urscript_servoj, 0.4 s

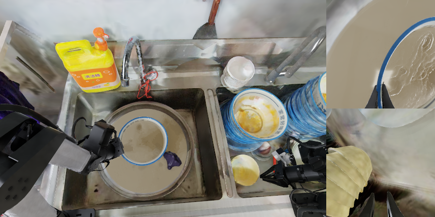R joints -13 136 9 25 -36 10, 93 -319 69, -1 61 -79, -46 -70 -54, 17. L joints -27 111 22 24 7 -46, 238 254 98, 31 -30 -90, 24 -90 38, 4. Camera 64 119 846, 41 -6 -91, -6 -100 4
servoj([-0.2311, 2.3732, 0.1614, 0.4441, -0.6247, 0.1792]) # right
rq_move(209) # right
servoj([-0.4734, 1.9434, 0.3823, 0.4109, 0.1266, -0.8028]) # left
rq_move(243) # left

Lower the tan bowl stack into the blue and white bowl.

servoj([-0.1352, 2.4832, 0.1640, 0.5966, -0.6792, 0.2975]) # right
servoj([-0.4744, 1.9461, 0.3696, 0.4048, 0.1449, -0.8023]) # left
rq_move(255) # left
